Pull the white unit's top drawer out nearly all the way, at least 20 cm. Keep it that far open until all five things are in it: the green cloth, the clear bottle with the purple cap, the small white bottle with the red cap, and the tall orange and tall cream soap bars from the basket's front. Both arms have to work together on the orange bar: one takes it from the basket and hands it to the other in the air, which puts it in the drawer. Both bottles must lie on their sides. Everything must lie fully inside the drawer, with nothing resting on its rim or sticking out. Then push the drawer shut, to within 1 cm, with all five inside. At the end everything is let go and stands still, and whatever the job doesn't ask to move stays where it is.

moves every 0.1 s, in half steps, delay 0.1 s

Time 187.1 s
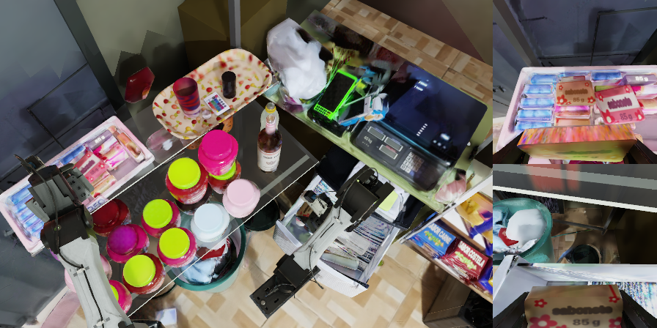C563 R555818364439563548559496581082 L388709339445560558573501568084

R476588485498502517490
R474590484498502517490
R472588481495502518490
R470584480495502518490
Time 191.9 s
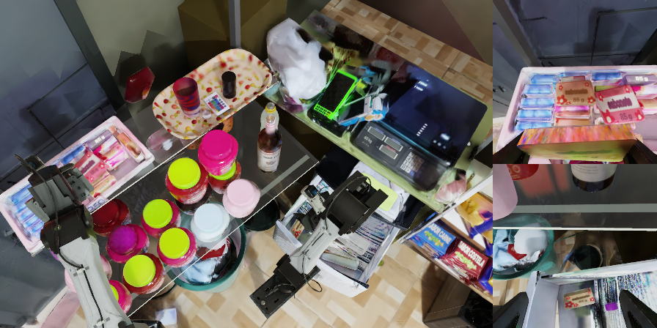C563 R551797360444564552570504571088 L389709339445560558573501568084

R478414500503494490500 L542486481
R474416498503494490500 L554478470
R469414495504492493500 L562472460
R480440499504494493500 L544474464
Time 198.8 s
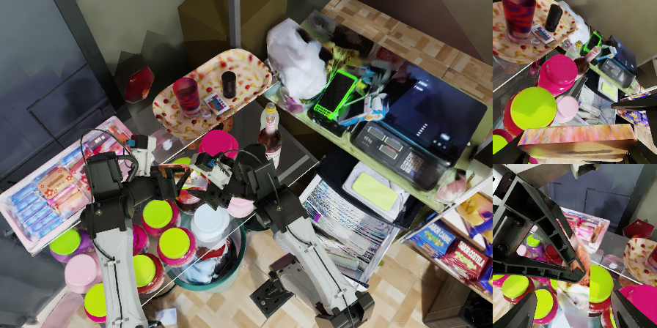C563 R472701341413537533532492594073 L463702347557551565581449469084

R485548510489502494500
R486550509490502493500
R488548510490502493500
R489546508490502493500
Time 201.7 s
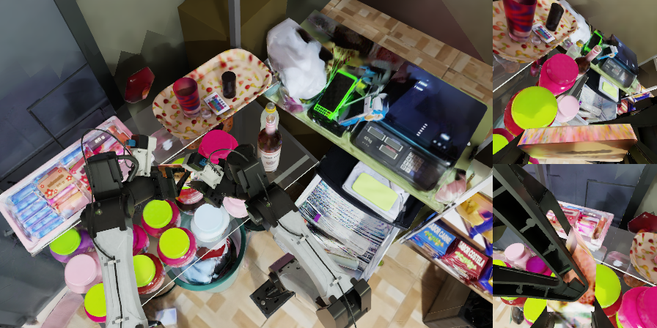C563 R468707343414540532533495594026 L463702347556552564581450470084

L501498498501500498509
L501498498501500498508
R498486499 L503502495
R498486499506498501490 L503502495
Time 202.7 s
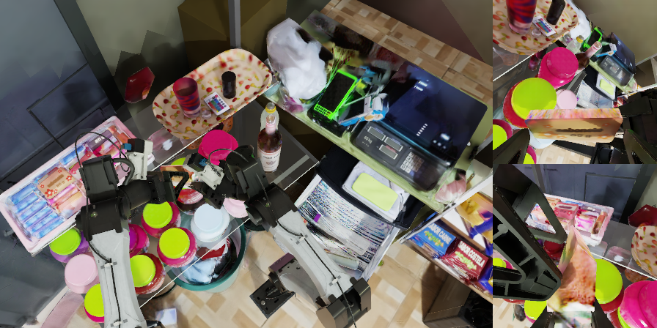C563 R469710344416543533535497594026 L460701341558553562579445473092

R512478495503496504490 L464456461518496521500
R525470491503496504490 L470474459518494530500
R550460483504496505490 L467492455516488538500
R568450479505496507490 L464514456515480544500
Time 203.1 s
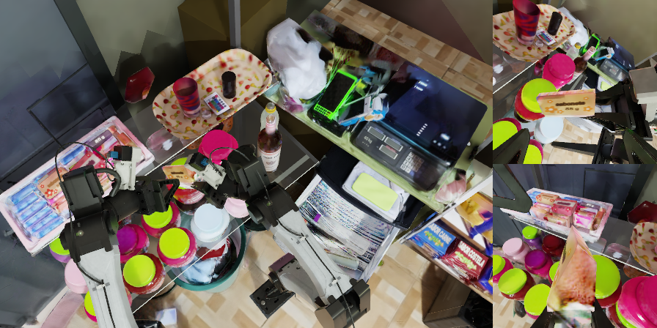C563 R472710344417546532536498593026 L458692334553550569584456468092

R554448479509494509490 L464528474507480538500
R553456481505498507490 L460536477503478538500
R563472483499506502490 L461538479503478538500
R560478489497510501490 L463538480501480537500
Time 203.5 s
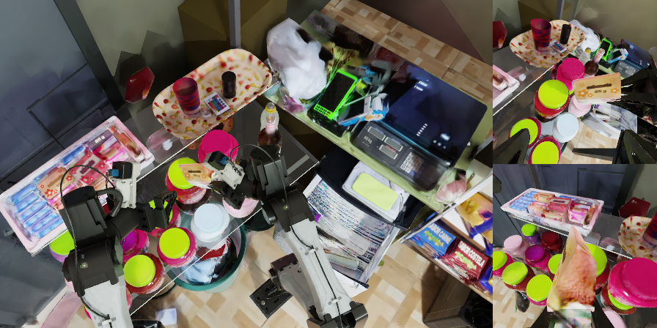C563 R484707342420548536541501591026 L455691328539550578592474471092

R559480495498516499490 L463530471505478541500
R562492499493522496490 L463530467509476548500
R567502506489530492490 L461532462510472550500
R565506509489534492490 L460530461509470552500
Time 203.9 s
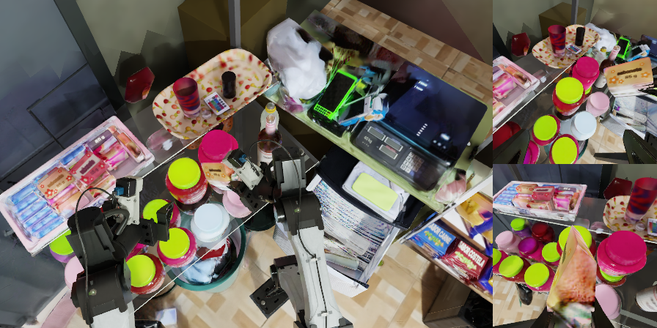C563 R496708342428555543554505584026 L453691321523547585597495477092

R568510513488538489490 L460532477502476539500
R571516515486540488490 L463536494493480526500
R573516516485542485490 L468538510490486515500
R572518518485542485490 L474540511488488510500
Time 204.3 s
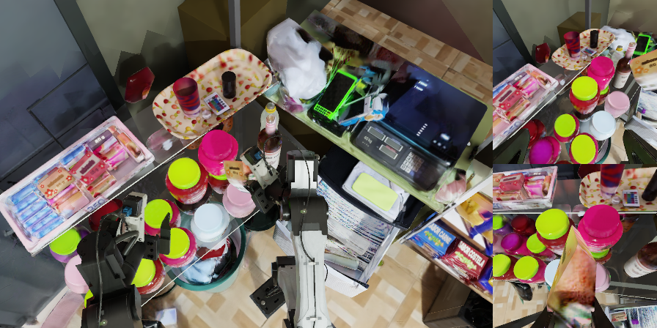C563 R507711343442564551571507570026 L451691317510545589598509484092

R574522519482544486490 L478536511489490508500
R576526520478546486490 L480534512489492508500
R577530518478548486490 L484526509492494507500
R579534517478548486490 L489520508494496503500
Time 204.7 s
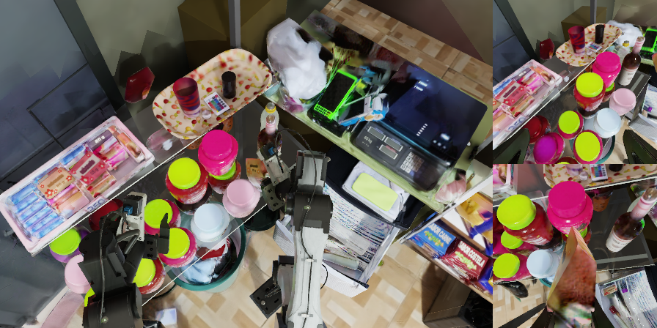C563 R518715346460574555585506553026 L449694318506548588598511487092

R579542512477550488490 L494512503
R579550510476550490490 L498504504
R575562508474550493490
R572578504472550494490
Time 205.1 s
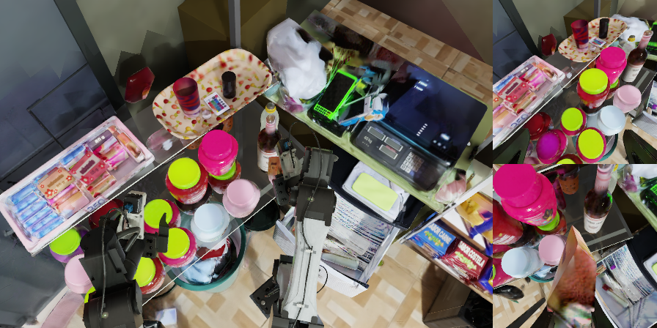C563 R529720348479582554595504531026 L448696318505549587599512488092

R554568504477540497490
R550572499478538500490
R552578500479538500490
R548574496481536501490
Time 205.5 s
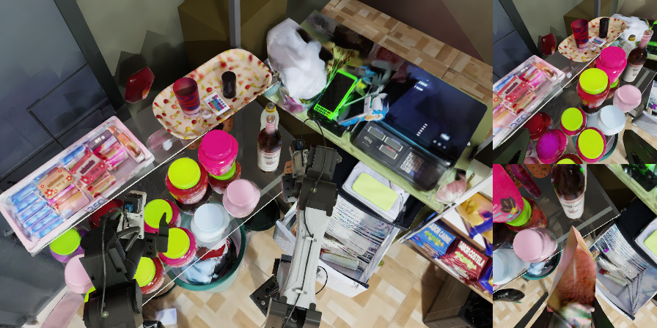C563 R537730350491588547599503513026 L448696318505549587599512488092

R544580494478534502490
R542586493480534503490
R543592491480536503490
R539598487479536505490
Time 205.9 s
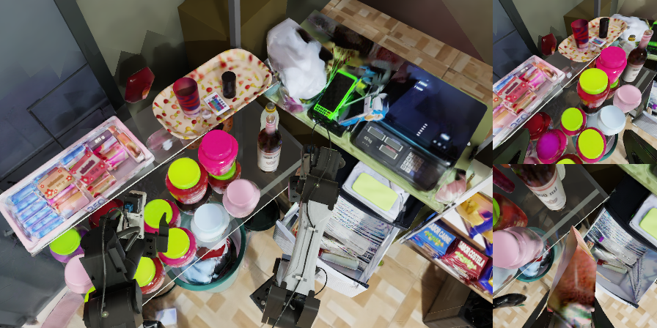C563 R544742351498591540600503498026 L448696318505549587599512488092

R537598486479534505490
R535600485478534507490
R525576484483526507490
R524576481486526506490
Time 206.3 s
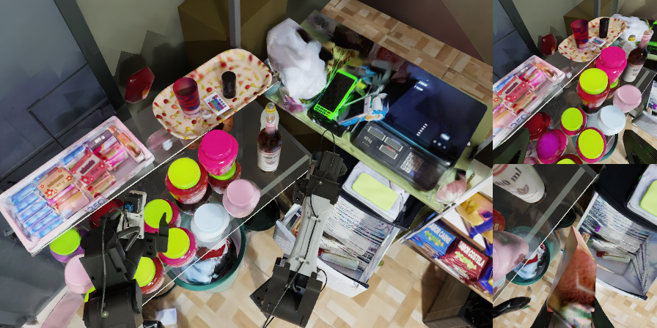C563 R549755350501595532599504485026 L448696318505549587599512488092

R526582484486528506490
R528598481482530509490
R519578476483524507490
R519576476483526507490
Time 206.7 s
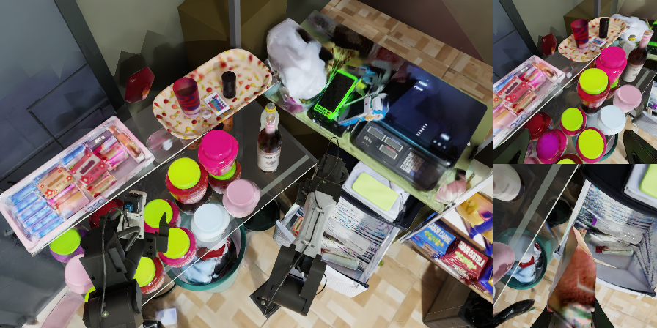C563 R553766350502596526597505474026 L448696318505549587599512488092

R524580481486528506490
R528598476480530508490
R516578470483524507490
R516574470483524507490
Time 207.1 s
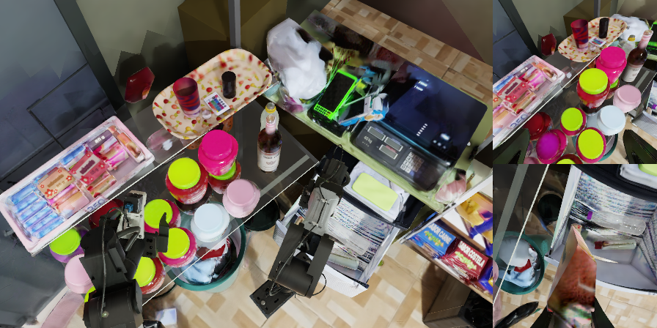C563 R557777351503598520593504464026 L448696318505549587598512487092

R520578474486528506490
R526596473481532506490
R513576466483526507490
R509574466483524507490
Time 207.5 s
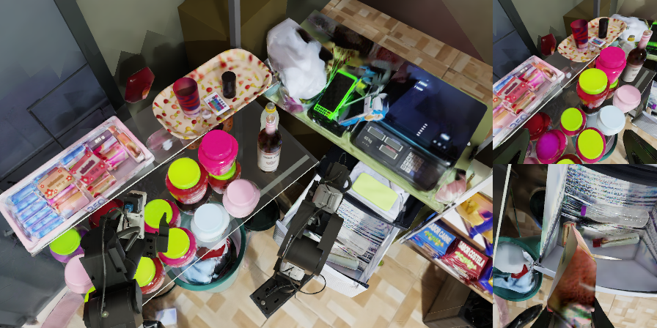C563 R561788351504599514589503455026 L448696318505549587598512487092

R513578471486524506490
R514592469483524507490
R509598462483522507490
R504598462486520506490
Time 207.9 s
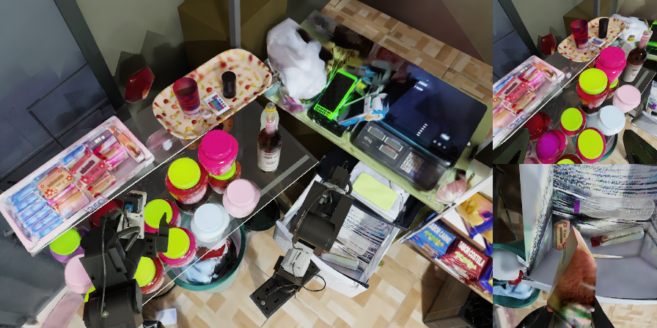C563 R565800352504599510585502448026 L448696318505549587598512487092

R500590462488518505490
R495590459488516505490
R491592461488512505490
R489584460488512505490
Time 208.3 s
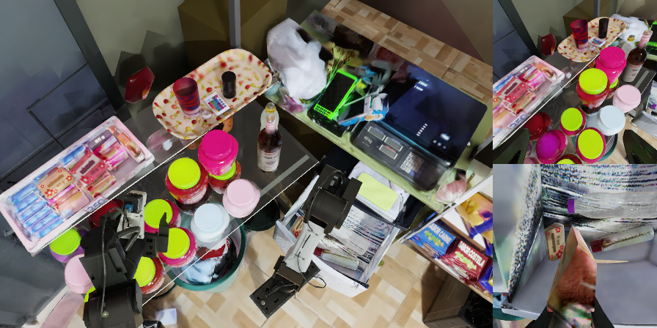C563 R566815352504600509583502444026 L448696318505549587598512487092

R488584458490510506490
R491584466494508503490
R490578463493508505490
R487578464490508506490
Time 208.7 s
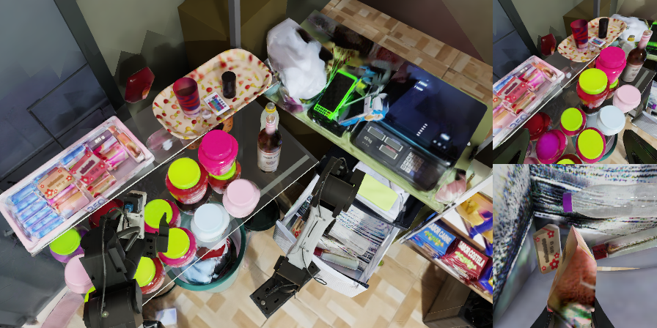C563 R565829349503600506582501443026 L448696318505549587598512487092

R495580475494508503490
R499572484497508501490
R499568481497508501490
R497560480496508503490
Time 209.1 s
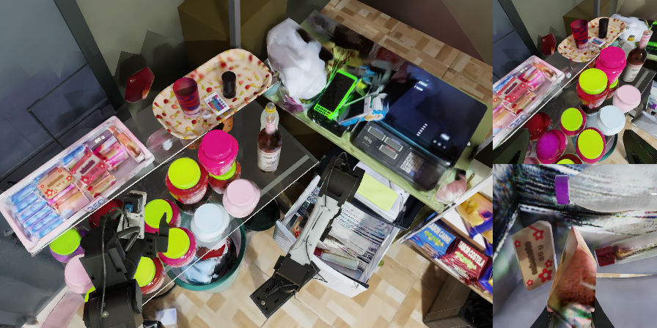C563 R564841348503600506582501443026 L448696318505549587598512487092

R497556480496506503490
R497546480496506503490
R497530480496506503490
R498524483497506501490
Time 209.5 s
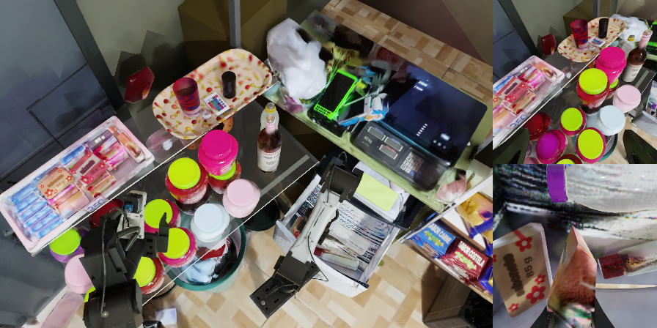C563 R564849348502600505582501443026 L448696318505549587598512487092

R499524484497506501490
R498526483497506501490
R497524480496506503490
R497522480496506503490
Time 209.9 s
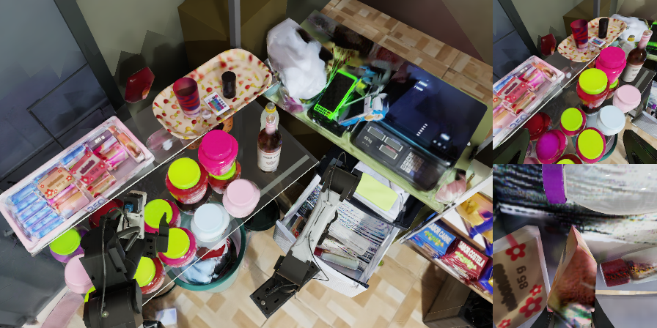C563 R564852348503600505582501443026 L448696318505549587598512487092

R499520481497506501490
R499520481497506501490
R495516479496506503490
R497510480496506503514
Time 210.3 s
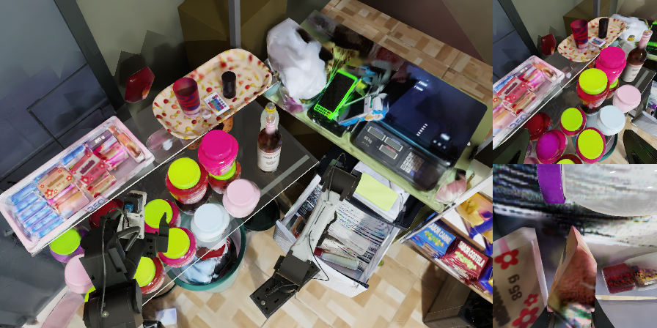C563 R564855348503600505582501443026 L448696318505549587598512487092

R497506480497506501512
R497506480497506501510
R495506479496506503500
R494506477496506503500
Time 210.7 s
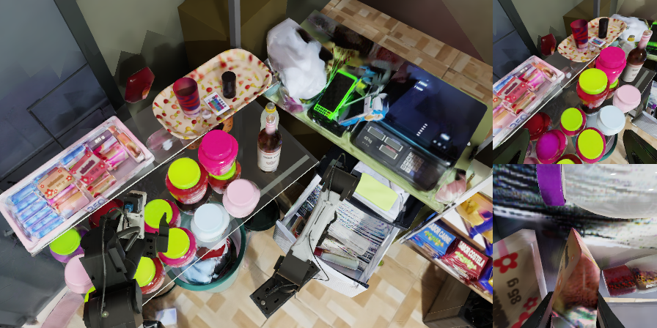C563 R565855348503600506582501443037 L448696318505549587598512487092

R495504479496506503500
R495502484496506503500
R494500486
R495500488
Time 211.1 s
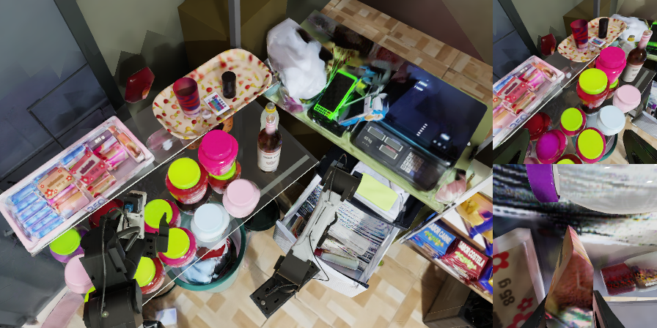C563 R565856347503600506581501441037 L448696318505549587598512487092

R496500491
R497500494
R497500496
hold
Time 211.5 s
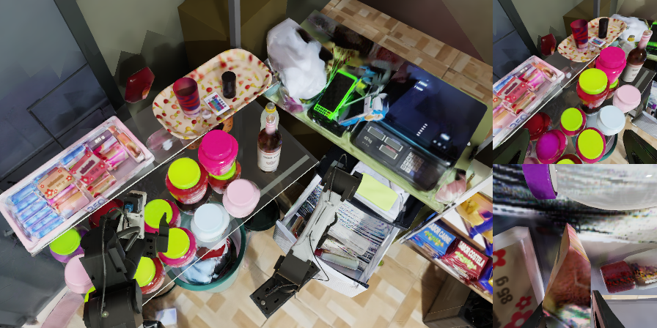C563 R565856347502600505580501440037 L448696318505549587598512487092

hold
R500484500
R503470504
R510440512
R523414534507500495500
R534384552514498491500
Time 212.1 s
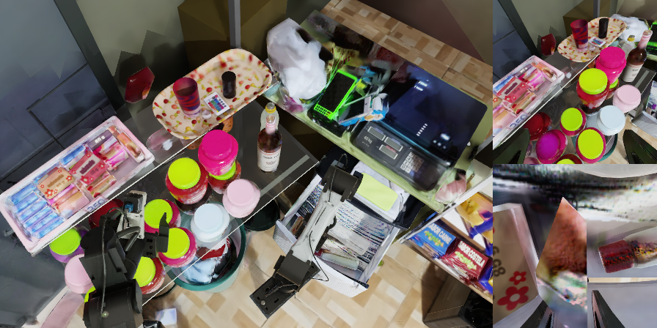C563 R562850342499600499580500440037 L448696318505549587598512487092

R534370552514498491500
R533360549511498492500
R531356544511496492500
R539360546514482491540
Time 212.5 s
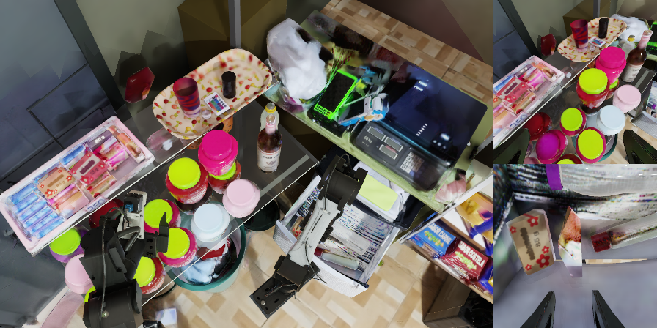C563 R564829346499600499580500440037 L448696318505549587598512487092

R546366542512470490540
R549392540511456492534
R558408549513446489516
R562420551515438490507
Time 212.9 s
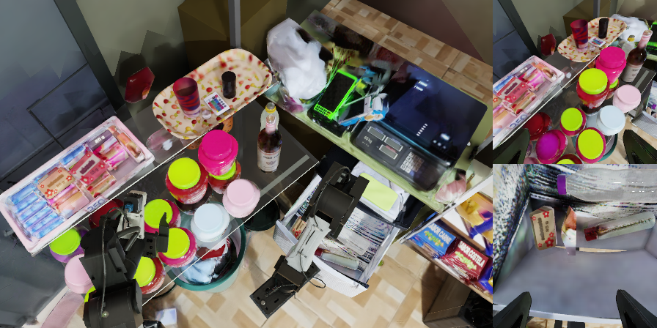C563 R569812347498600498587501451091 L448696318505549587598512487092

R559420547513434489500
R559422547513434489500
R561420548513432489500
R562420549513432489500
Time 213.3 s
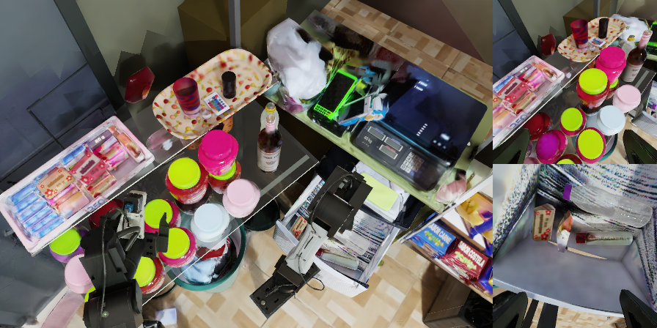C563 R574804348498600498598501478091 L448696318505549587598512487092

R563420547513432489500
R566426551515434490500
R569430554515434490500
R573438559512434490500
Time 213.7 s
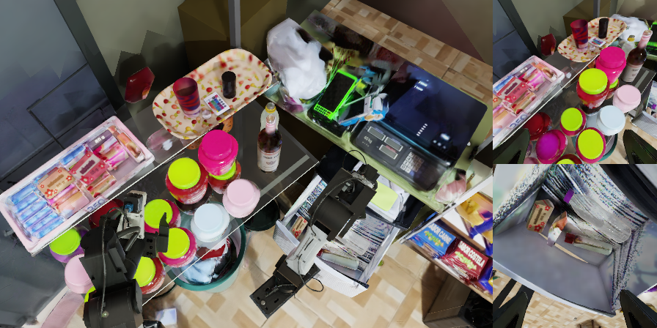C563 R582796351499600498600501507091 L448696318505549587598512487092

R575448560509432491500
R577468561506432494500
R575482560504432497500
R577488563503434499500
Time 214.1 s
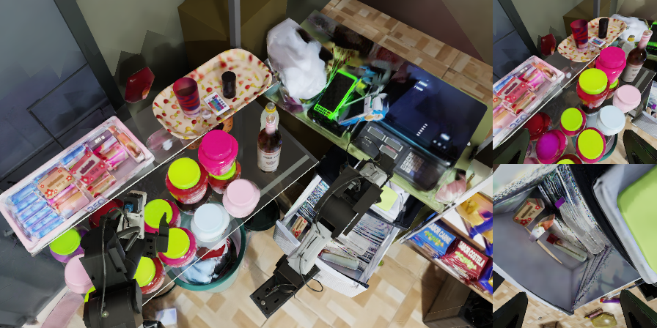C563 R593791359501600499593500536091 L448696318505549587598512487092

R580488567504434497500
R558486553506450497500
R552486548506456497500
R549486544504458497500
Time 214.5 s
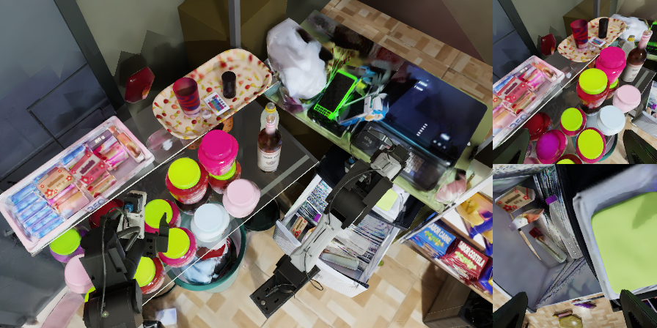C563 R602791365499600498582502557091 L448696318505549587598512487092

R554490547504460497500
R542490536504468497500
R537490533505472496500
R533486531505476496500
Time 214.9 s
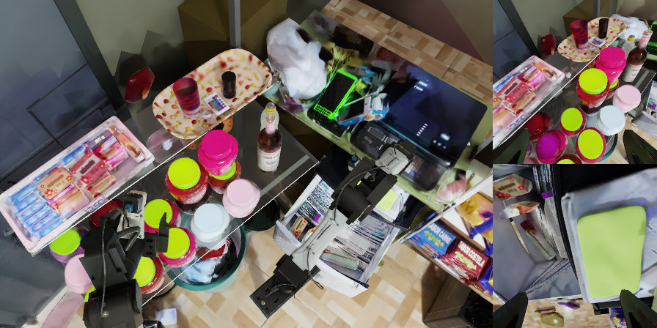C563 R608792369499600497572503569091 L448696318505549587598512487092

R533486531505478496500
R529488527504480497500
R528490524504482497500
R528490524505482498500
